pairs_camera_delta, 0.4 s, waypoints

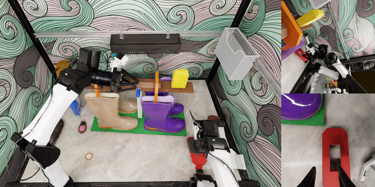R 275 263 809, 4 31 95, 100 0 -4, 40. L -23 -35 612, 97 19 15, 19 -26 -95, 57. Camera 888, -1 -64 -77

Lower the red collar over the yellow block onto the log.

R: position x=-2 y=+21 z=+0 rotation rx=-4.5 ry=-1.2 rz=+0.1 grip=-1 | L: position x=+0 y=-1 z=+0 rotation rx=-0.1 ry=+0.1 rz=+0.1 grip=+1
